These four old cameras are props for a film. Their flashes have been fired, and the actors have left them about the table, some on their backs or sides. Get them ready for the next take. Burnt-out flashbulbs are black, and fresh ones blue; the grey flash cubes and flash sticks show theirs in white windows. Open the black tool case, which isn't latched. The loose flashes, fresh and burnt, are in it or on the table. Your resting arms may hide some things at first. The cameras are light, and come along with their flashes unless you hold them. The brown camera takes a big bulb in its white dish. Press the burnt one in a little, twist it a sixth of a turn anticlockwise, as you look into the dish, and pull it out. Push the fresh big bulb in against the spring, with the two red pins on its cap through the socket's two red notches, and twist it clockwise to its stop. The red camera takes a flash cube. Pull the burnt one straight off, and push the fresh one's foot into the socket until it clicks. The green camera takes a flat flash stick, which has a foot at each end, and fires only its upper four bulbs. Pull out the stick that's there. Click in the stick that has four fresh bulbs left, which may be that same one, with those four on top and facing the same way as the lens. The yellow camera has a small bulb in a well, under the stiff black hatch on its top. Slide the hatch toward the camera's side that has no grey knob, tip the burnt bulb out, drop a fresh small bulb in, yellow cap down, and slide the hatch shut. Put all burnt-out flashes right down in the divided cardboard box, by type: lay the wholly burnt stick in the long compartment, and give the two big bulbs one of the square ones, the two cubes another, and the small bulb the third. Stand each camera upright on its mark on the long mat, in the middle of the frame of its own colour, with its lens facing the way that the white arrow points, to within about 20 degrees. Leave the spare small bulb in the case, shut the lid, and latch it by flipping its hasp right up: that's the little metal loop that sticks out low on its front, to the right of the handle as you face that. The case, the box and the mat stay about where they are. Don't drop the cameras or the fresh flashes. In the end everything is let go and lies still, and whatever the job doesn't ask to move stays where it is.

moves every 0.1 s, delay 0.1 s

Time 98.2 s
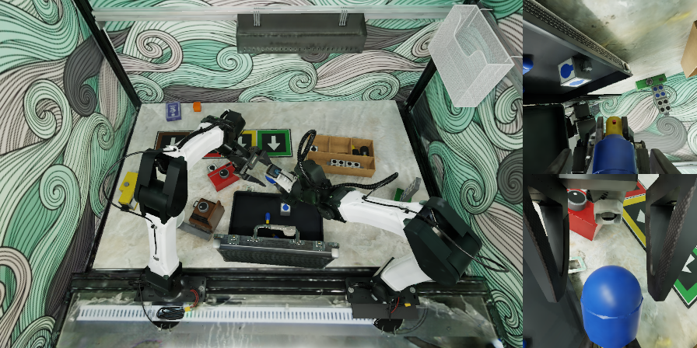C558 R510693368443563554551476582016 L501691364575558469554473580055

L502493498
L500493498
L499491499
L499491498
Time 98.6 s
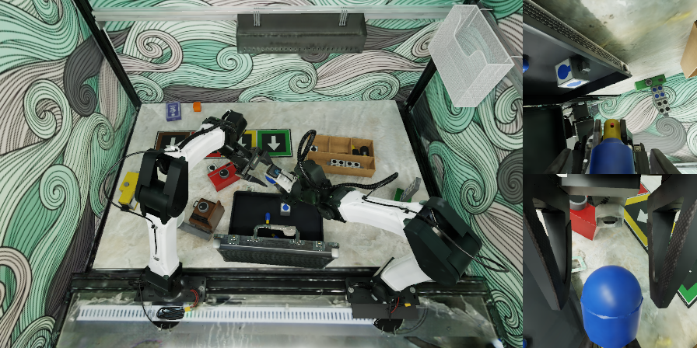C558 R510694368443563554551476582016 L502692364575558469553473580055

L499491498
L499491498
L499492499
L500495500
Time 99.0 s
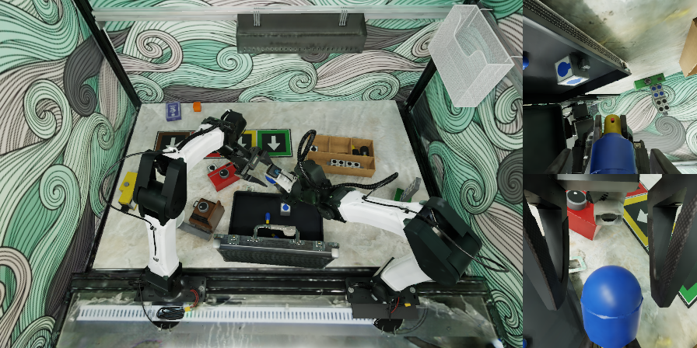C558 R510694368443563554551476582016 L502690363576558471553472580055

hold
hold
hold
hold
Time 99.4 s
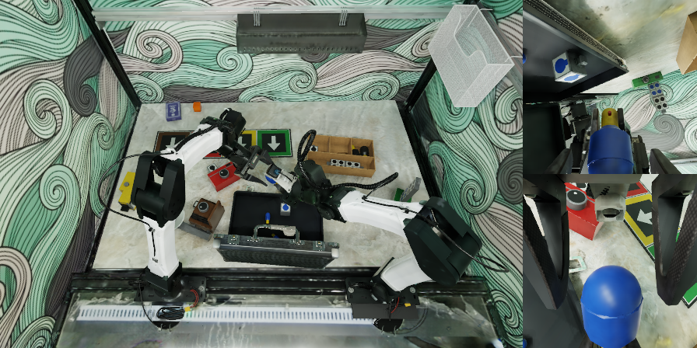C558 R510694368443563554551476582016 L502689363576558472552471580055

hold
L500501500500500500460
L500501500500500500460
L500501500500500500479
L500501500500500500484
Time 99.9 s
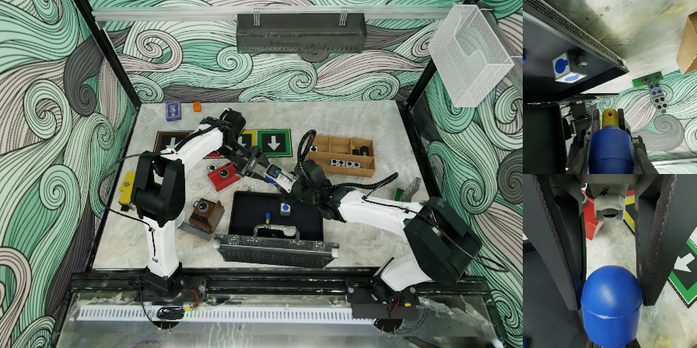C558 R510694368444563554552476582016 L502689363576558472552471580032

L500501500500500500485
L500500500500500500485
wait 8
R500500501501500500523
R500500501501500500523
R500500500500500500517
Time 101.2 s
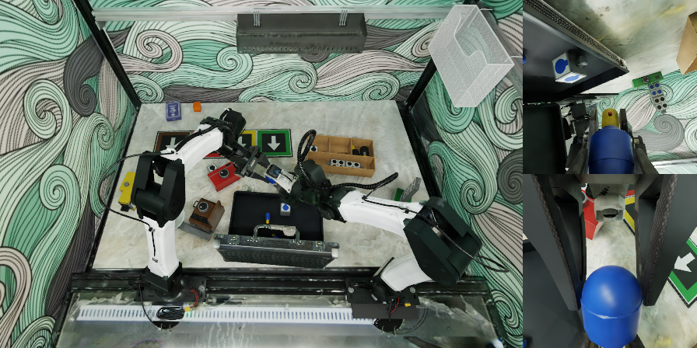C558 R510694368444563554551476582020 L502689363576558472552471580032

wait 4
R501502499
R503502498
R504501496499500499500
R507499493
R509496491499500499500
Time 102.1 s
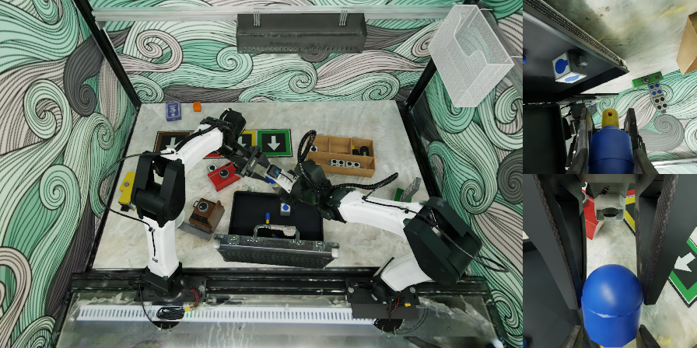C558 R510694367444563554551476582037 L502689363576558472552471580032

R513493487498500498500 L496503497500502503490
R514491485 L493506494501503505490
R516485484499500499500 L475503491507508510490
R517482484500500500500 L458499489514512513490
